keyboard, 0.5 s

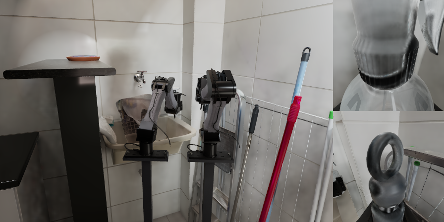R 241 247 1291, 31 11 95, 95 0 -31, 31. L 46 374 1562, -9 10 99, 100 -1 9, 76. Camera 476, 0 26 97, 100 0 0

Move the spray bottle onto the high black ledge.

R> x31 L> a12 r91 s35 i6 q7 l2 x41
